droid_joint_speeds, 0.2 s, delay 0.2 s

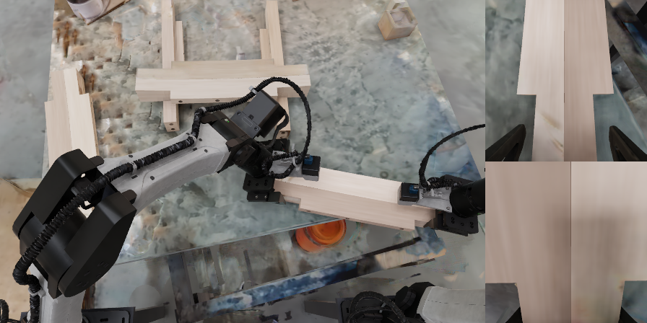R joints -35 90 47 -51 -8 -111, 198 -410 27, 2 15 -99, 97 -23 -1, 56. L joints -46 123 88 -33 31 52, 268 -106 50, -16 -59 -79, -97 25 0, 82. Camera 56 6 723, 36 -4 -93, -4 -100 3

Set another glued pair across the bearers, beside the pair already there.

[0.00, 0.00, 0.00, 0.00, 0.00, 0.00, 0.53, -0.01, 0.02, -0.06, 0.10, -0.02, -0.02, 0.12]
